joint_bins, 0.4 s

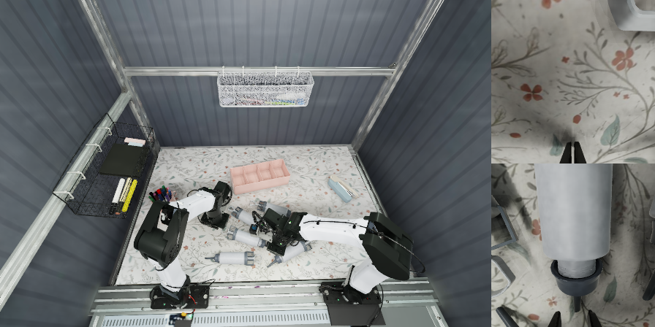R joints 57 94 53 -36 -3 -12, 165 -34 36, 7 22 -97, 93 -36 -2, 22. L joints -23 100 57 -47 0 -2, 260 190 19, 0 0 -100, -37 -93 0, 2. Camera -127 74 900, 64 -1 -77, -2 -100 0

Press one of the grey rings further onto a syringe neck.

129 134 125 137 128 129 59 128 128 128 128 128 128 6
